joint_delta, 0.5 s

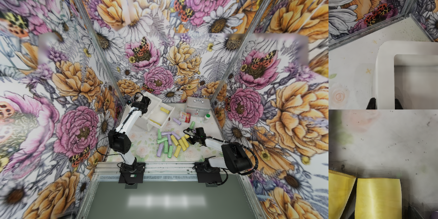R joints 12 77 21 -3 -16 -24, 253 -202 14, 42 37 -83, 65 -76 -1, 52. L joints -17 98 97 -69 -44 -71, 388 309 263, 44 59 -68, 86 -50 12, 17. Camera -128 55 901, 65 -1 -76, -1 -100 1

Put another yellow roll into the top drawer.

R503503501500501509458 L500500500500500500486
